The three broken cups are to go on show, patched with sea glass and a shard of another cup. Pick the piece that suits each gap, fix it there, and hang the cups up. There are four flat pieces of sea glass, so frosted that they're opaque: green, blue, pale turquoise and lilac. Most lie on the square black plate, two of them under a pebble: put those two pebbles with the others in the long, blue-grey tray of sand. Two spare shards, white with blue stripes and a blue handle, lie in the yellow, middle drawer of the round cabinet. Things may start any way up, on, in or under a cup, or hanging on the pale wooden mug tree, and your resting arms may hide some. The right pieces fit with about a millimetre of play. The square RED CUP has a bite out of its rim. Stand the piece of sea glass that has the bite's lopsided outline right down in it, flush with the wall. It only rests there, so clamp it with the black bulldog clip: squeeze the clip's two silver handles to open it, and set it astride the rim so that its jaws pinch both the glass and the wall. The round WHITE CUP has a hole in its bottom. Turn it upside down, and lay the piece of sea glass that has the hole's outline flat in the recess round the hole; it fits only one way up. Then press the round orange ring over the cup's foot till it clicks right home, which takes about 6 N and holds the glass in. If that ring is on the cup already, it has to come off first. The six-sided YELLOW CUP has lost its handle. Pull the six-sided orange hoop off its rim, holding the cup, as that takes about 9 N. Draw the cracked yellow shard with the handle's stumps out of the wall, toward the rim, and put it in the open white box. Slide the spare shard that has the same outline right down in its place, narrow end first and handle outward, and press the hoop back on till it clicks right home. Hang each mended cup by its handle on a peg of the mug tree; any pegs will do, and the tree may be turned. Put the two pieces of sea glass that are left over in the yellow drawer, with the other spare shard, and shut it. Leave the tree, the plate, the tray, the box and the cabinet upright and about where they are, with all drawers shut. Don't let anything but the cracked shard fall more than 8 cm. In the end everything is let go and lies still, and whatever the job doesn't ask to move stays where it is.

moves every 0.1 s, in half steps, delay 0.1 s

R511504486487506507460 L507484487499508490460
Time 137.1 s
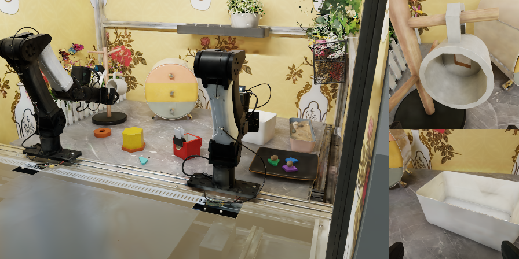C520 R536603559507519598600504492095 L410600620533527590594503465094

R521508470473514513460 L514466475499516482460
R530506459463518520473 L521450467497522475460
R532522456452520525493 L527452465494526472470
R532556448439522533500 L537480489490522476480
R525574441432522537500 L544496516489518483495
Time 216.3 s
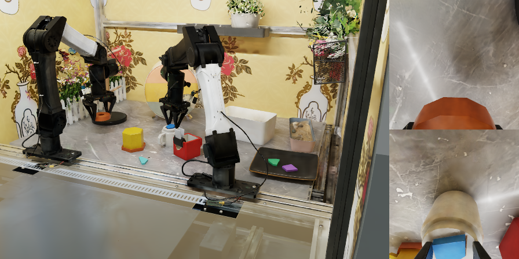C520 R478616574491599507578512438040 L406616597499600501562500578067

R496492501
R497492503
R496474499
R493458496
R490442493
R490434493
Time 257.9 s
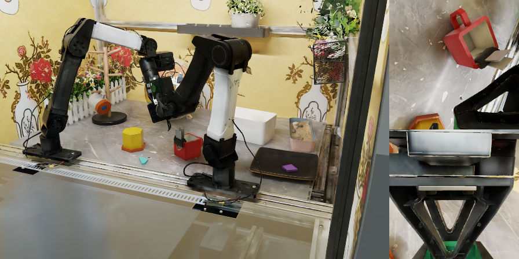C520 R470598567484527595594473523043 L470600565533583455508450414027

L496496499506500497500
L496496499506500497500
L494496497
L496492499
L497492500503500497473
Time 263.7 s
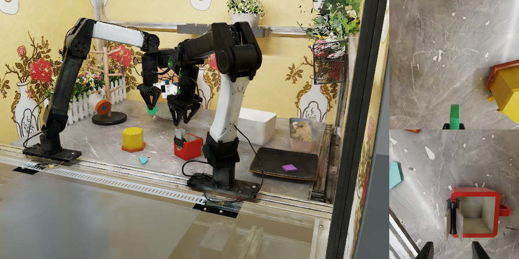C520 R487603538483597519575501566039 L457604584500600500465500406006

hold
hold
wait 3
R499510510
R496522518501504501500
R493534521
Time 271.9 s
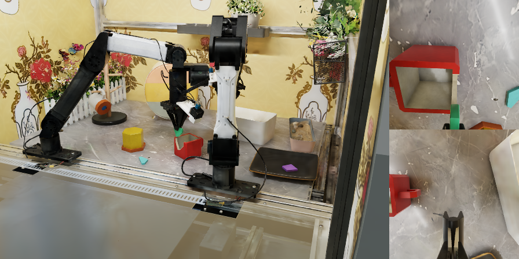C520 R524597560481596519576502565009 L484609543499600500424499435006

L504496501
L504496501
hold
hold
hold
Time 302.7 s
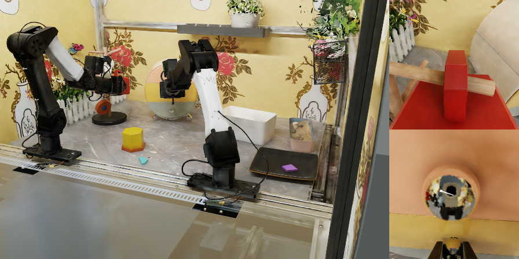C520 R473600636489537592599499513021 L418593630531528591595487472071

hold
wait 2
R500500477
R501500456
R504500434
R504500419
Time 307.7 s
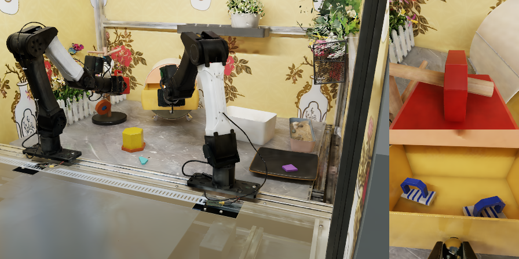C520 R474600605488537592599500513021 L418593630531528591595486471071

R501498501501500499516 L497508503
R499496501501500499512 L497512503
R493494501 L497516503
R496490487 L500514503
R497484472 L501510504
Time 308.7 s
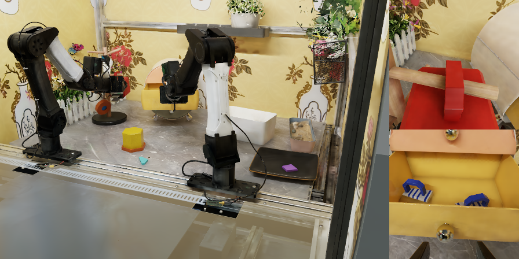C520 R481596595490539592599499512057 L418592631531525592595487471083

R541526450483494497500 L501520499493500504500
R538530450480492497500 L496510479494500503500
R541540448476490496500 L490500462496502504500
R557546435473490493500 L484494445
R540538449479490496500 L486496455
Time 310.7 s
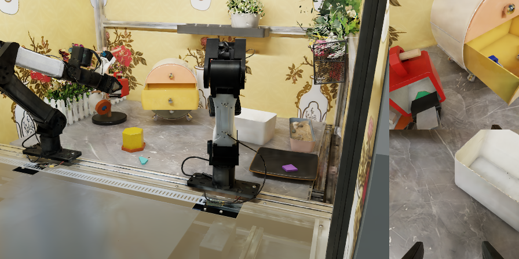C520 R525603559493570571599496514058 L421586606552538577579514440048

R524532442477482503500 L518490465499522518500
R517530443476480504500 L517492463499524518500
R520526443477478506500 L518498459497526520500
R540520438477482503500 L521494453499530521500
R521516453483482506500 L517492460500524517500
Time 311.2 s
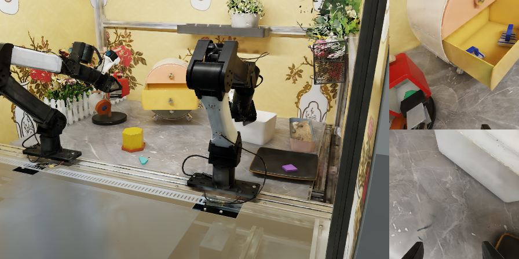C520 R537607547495579561599495514058 L425585600558544569567523429048

R516520453482478507500 L517494460499524518500
R521522448482478507500 L517496458499524518500
R538520442479482507500 L520494452499528521500
R518516456484480507500 L513496462499522518500
R516514456486478508500 L513498462499524518500
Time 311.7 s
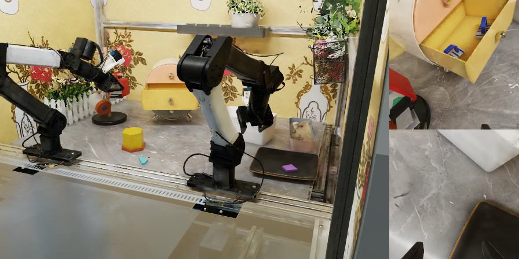C520 R548610537495586551598495517058 L428584594562550560553530421048

R521516450484480510500 L513502459497524520500
R538518442483484509500 L517502452499528521500
R520514458487482510500 L513500462497522517500
R517516458486482508500 L511502460499522518500
R524516453486482508500 L511504460499524521500
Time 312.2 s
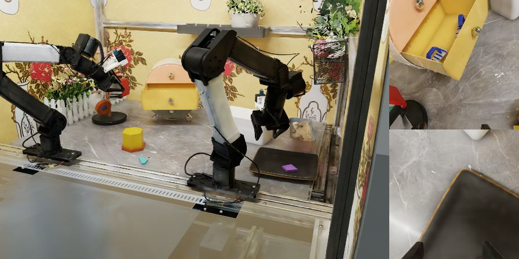C520 R557611528494590543597496522058 L430583588564556552538536415048

R541520442482486507500 L516504453499528524500
R525518455484486510500 L507504465499520518500
R523520455483486509500 L506506463499520518500
R527522450483486509500 L506510460499522521500
R541526439480488509500 L510508456500526523500
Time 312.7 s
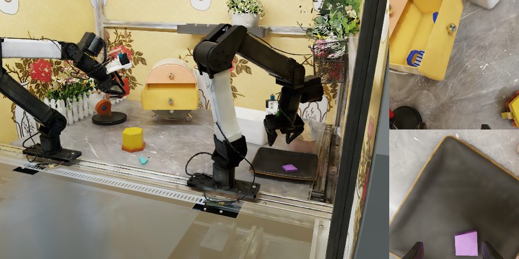C520 R568613519495594534597496525058 L434585582565564541519539410048

R525522455484490510500 L507504467501520518500
R517540466487488510500 L507510462501522524500
R513560473489488511500 L510516450501530530500
R507554482492492511500 L516520439501536535500
R499538490496494510500 L513526439503538537500
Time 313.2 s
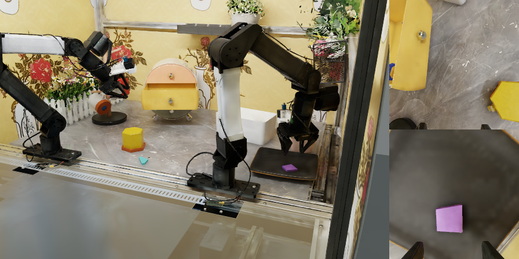C520 R576620511495597524596499528058 L439587574562573529495541409048

R487520499500494508500 L510532439501538538500
R482516499500496511500 L508534441504538538500
R479516499501496513500 L508536441504540538500
R476516499500496514500 L507538439504540538500
R477516500503498514500 L507540442504540538500
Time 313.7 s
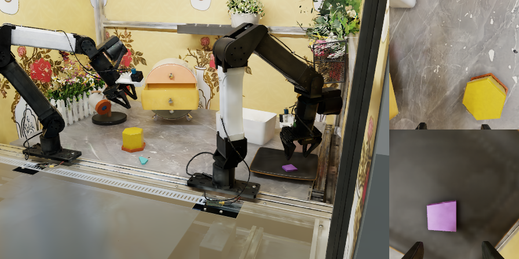C520 R578620511496597523595497530058 L444594562551585514461537416048

R477512500501500513500 L507542442504540538500
R482506501501500510500 L507544442504540538500
R487500501503500506500 L506546443506540540500
R493500501 L506548443506540540500
R496500501 L506548443506540540500
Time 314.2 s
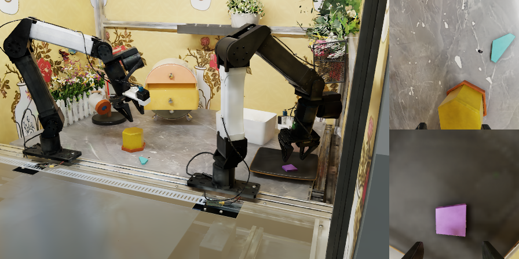C520 R575622511491597524595502530058 L450604550533594504432527432048

L503548446504540538500
L500544452504538535500
L494534463504528530500
L490528470504522524500
L489522475504518521500
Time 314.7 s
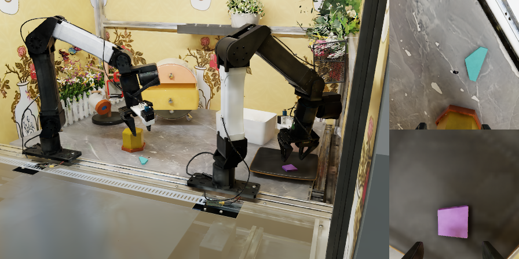C520 R575622511490597524595502530058 L454613541517599500415515450048

L489520477503516520500
L489518480503512517500
L487514484503510517500
L486512486501508516500
L487510487503508514500
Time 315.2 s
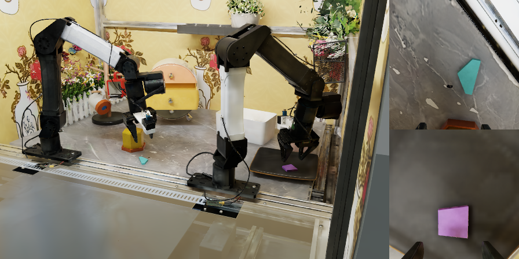C520 R575622511490597524595502530058 L456617538512599500410510457048

L484512487501508516500
L484512484501508516500
L484508490503506514500
L480502492501504513500
L480498494503502511500
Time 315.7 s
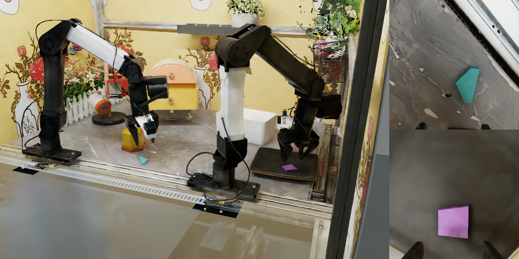C520 R575622511490597524595502530058 L457620536509600499409508460048

L482498496503502511500
L480498497503502511500
L477500497503502511500
L477500497501500510500
L482500499500500508500
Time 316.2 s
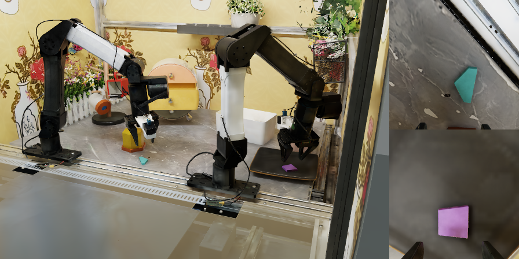C520 R575622511490597524595502530058 L456619536507600500408506461048

L489500500
L494500500
hold
hold
hold
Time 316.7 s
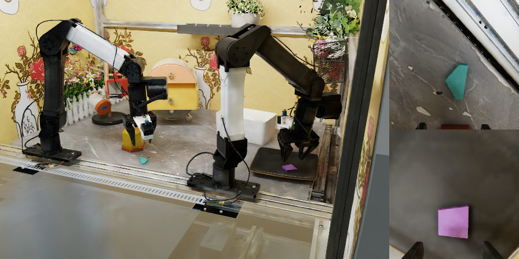C520 R575622511490597524595502530058 L454619536504600500408504461048

hold
R499520507 L507524493501504501500
R497540514497502500500 L511550486501508504500
R500536514 L514568480500512506500
R506524511 L514572480500512506500
R511518508 L510550487500510500500
R507524507 L504528493499506499500
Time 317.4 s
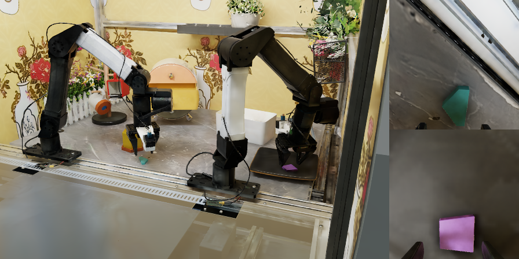C520 R574627512490597524596503529058 L456629533499600500406499466048

R504530507 L500512497
R501528507 L499506499
R506518506 L496516499
R506512506 L496526499
R506508503 L493532499
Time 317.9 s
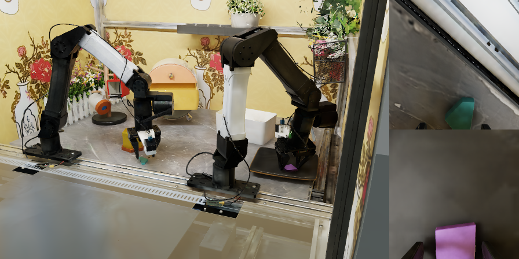C520 R574630513490597524596502529058 L457631533500600500406500467048

R503508503 L496532499
R501508501 L496522499
R500508503 L499514499
R500506503497500500470 L496508499
R500502500499500499470 L493508499
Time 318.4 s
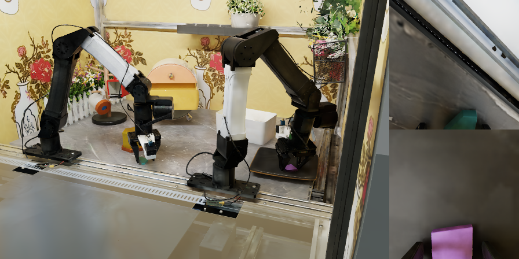C520 R574631513490597523596502529044 L457634533501600500406501467048

R501500499500500500484 L493508499
R501500499500500500494 L492508500
R500500500500500500494 L493506499
R500500500500500500494 L493506499
R501500499500500500504 L494506500499500501471
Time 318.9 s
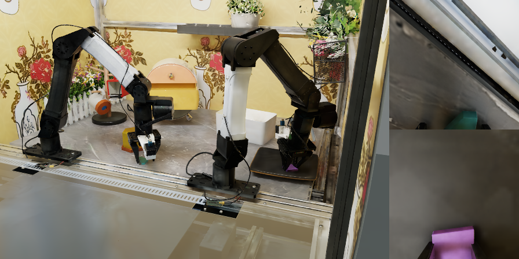C520 R574631513491597523596502529035 L457634533501600500406501467048

R501500499500500500490 L493506499499500501472
L494506500501500501485
R500500500500500500504 L497506500501500501495
L496506501501500501495
L496506501501500501495
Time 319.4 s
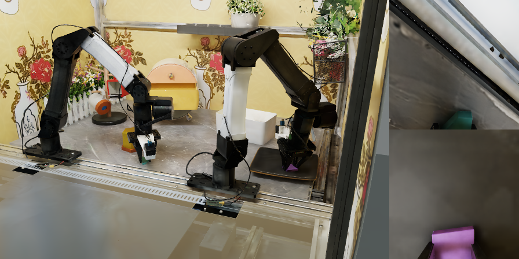C520 R574631513491597523596502529035 L456634532500600500405500467025

L496506501501500501505
L496506501
L496506501
L494506500
R500482500 L494476500
R500464500 L496446501
R492434508500500500490 L493400504
R489408517500500497504 L493356507500498497500
R477406528 L487350521499490493500
R462422533 L469370534499486496500
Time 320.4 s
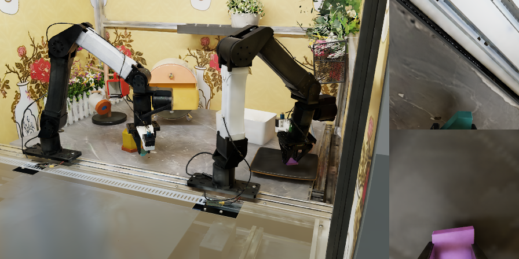C520 R574622516492597523595500530035 L457620532503600500406502467025

R452440531 L449398545497480503500
R463458520499506504500 L458430534497484506500
R484468510501506501490 L466434540494482500500
R497476503503506500504 L472432548494476494500
R501478501 L472424565493470490500
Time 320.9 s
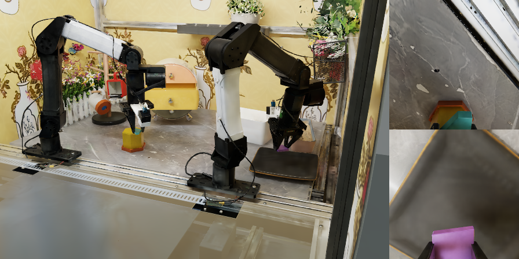C520 R567617519489597522595504531035 L449609541500600498410499456025

R504478504 L482434547496478490500
R504478504503502497490 L486438545494478489500
R504480504 L487440552493474490500
R503488503503502497504 L486438562492470489500
R499494501 L490432572494468486500
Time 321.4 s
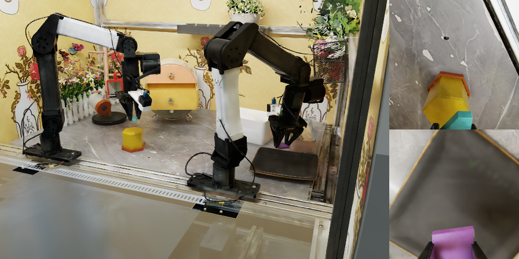C520 R568614520491597522595502530035 L446601554504600496421501439025

L490434569494468486500
L494438562494472486500
L496440566493470487500
L499444569493468487500
L500452562493470490500
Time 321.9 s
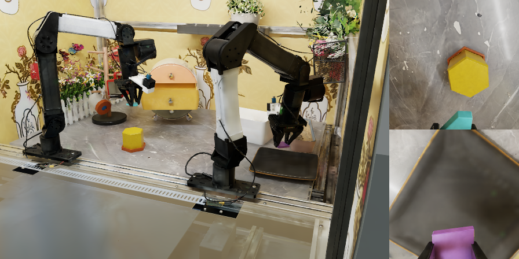C520 R568614520491597523596502529035 L445592570512599495437504423025

L503458565493468490500
L506460565492466489500
L507460564492466489500
L511460568493464487500
L514460571493462487500
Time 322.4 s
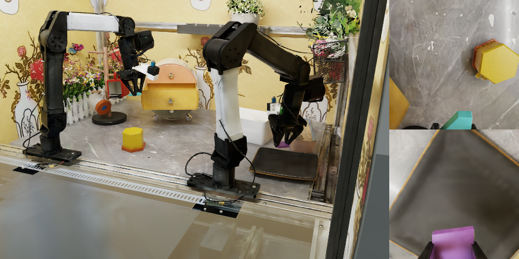C520 R568614520491597523596502529035 L445588584518598495454504411025

L514464565493464487500
L517466568493462487500
R500502500500500500490 L520468568492460489500
R500502500500500500504 L521468564493464487500
L526472568493462487500
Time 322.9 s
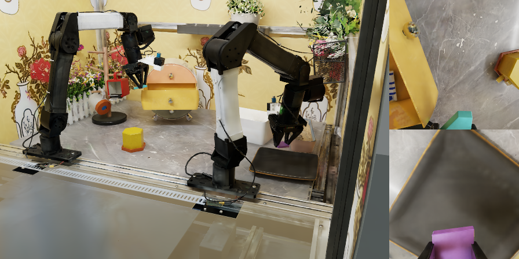C520 R568614520491597523596502529035 L449585600525597498475504403025

L527474569493460487500
L530474566494462486500
R500502500500500500490 L535486566494462486500
L540492559496464487500
R500502500500500500504 L542494557496466487500
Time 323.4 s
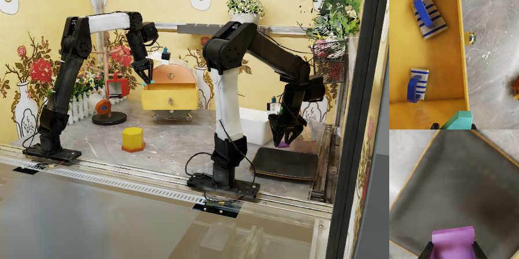C520 R568614520491597523596502529035 L455585613530596500495502400025

L538494549497470489500
L530498538499476490500
L521500527499482490500
L517502520501486490500
L517502520501488490500
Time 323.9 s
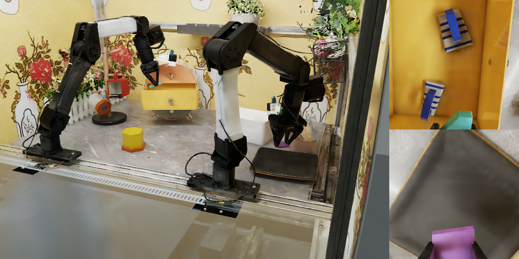C520 R568614520491597523596502529035 L460588618531595502507499400025

L516504518501490493500
L516500518503490492500
L517504517503492492500
L516506516501492493500
L514500514501492493500
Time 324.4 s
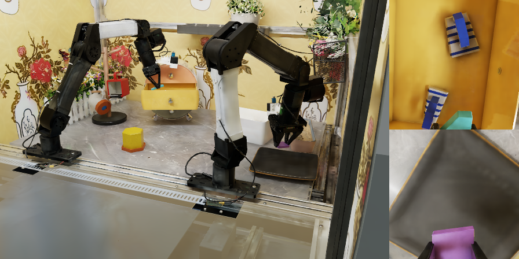C520 R568614520491597523596502529035 L461592620532595503510499401025

L513496513501494493500
L511494508501496493500
L508494506501496496500
L508494506
R500500500500500500490 L507492507501496496500
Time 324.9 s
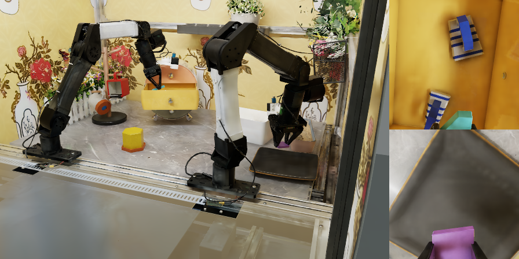C520 R568614520491597523596502529035 L462592620533594503511500401025

R500500500500500500504 L504492507
L506492506
L504492504
L503492503
L503492503
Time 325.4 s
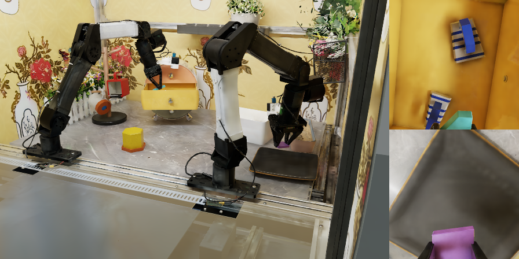C520 R568614520491597523596502529035 L463592621534594504513499401025

R500500500500500500490 L501494501
R500500500500500500504
hold
hold
R500500500500500500490 L506512497
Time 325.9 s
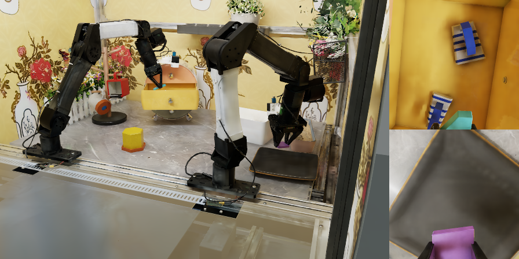C520 R568614520491597523596502529035 L463591621535594505513500401025

R500500500500500500504 L511526497499502499500
L517538497
L517546494496502499500
L524550496
L527558496
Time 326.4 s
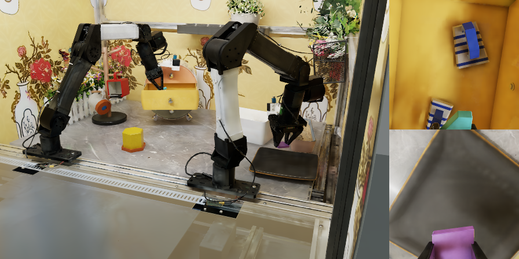C520 R568614520491597523596502529035 L465596622536593504513499401025

L527562496
R500500500500500500490 L525560497
R500500500500500500504 L518540499
L513524499
L506512497500502500514
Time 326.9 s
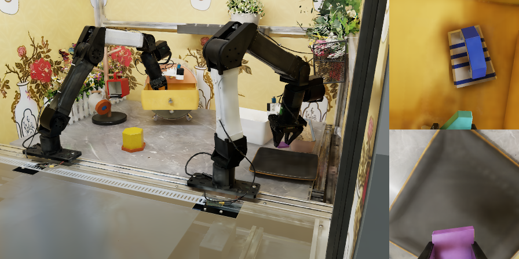C520 R568614520491597523596502529035 L468604622536593504512499401025

L503512494499502501509
L501512493
L501512493
L501512493
R500500500500500500490 L500510492
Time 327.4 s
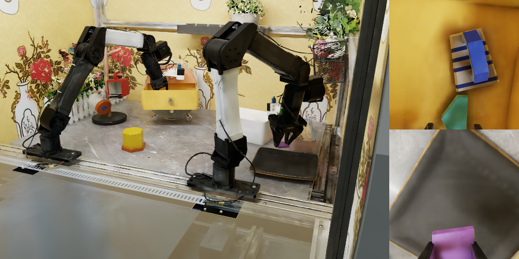C520 R568614520491597523596502529035 L469605622537593503512499401034

L500506494
R500500500500500500504 L486478497501500504500
L473448501506500506500
L459436507514502517500
L449430517525504528500
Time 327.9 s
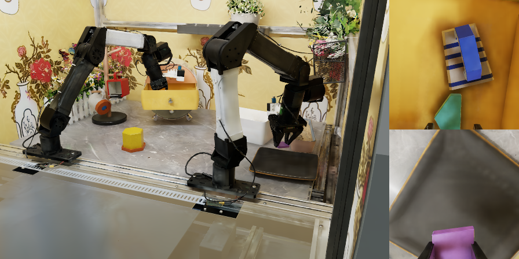C520 R568614520491597523596502529035 L468603621534594502511498401034

L446444520531506537492
L446464517530506538492
L453478513525506537500
L462484510520504528500
L465480516520502525500
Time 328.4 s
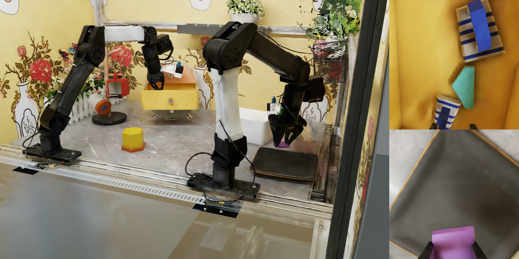C520 R568614520491597523596502529035 L462598623517597515507514401027

L466482517520502525500
L467480518521502527500
L470480518521504527500
L475484514517502520500
L477486511513502516500
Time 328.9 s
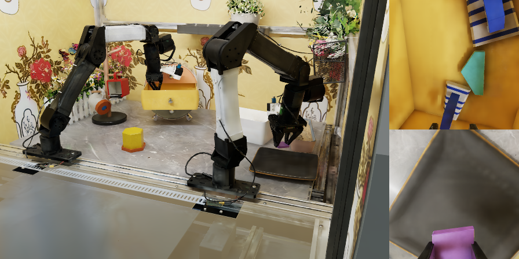C520 R568614520491597523596502529035 L459597625507597523503523403027

L482488510508500511500
L484488507506500508500
R500500500500500500490 L486488506504500507500
R500500500500500500504 L489488506506500506500
L492488506504500504500
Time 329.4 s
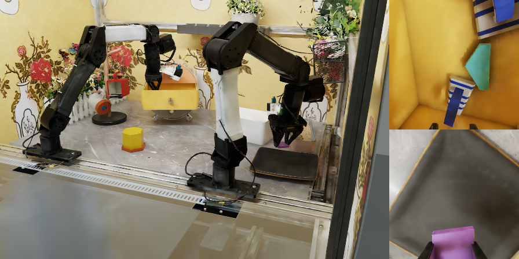C520 R568614520491597523596502529035 L457596625503597525502525403027

L493492504
L497492503
hold
hold
hold
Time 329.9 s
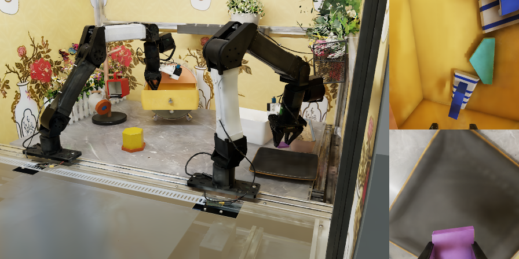C520 R568614520491597523596502529035 L457595626502596527501527404027

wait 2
L500512503
L500520506
L501530507501500499500
L501536507
L503524506
L506504508504500496500
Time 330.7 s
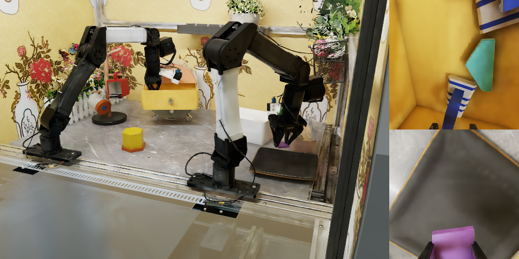C520 R568614520491597523596502529035 L456600626501597525500525403027

R500500500500500500490 L506494508504500496500
L503496506
R500500500500500500504 L501504507
L501512510
L500518508
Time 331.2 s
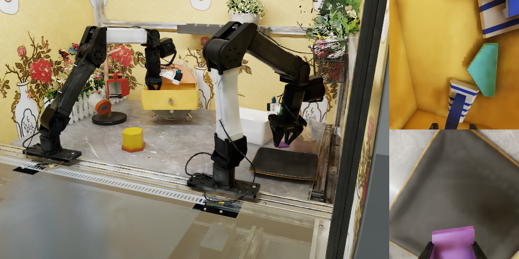C520 R568614520491597523596502529035 L457601627502596527500527404027

L500522506
L500514506
L500508506
L499506504
L497506503
